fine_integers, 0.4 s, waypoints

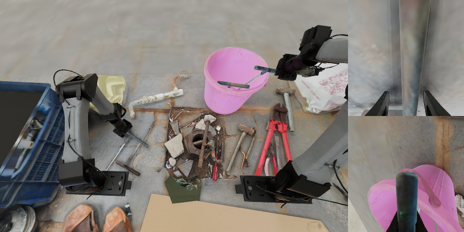R 495 -447 360, 51 -10 -85, -83 18 -52, 18. L 308 367 16, -3 -3 -100, 85 -52 -1, 48. Camera -13 10 863, 47 5 -88, 3 -100 -4
49489,-44666,35954,-17150,21242,-5867,1815,30752,36685,1606,27317,15346,-635,4829

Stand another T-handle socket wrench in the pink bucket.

48743,-44349,34099,-17430,21425,-5390,0,30753,36680,1605,27318,15343,-634,4872
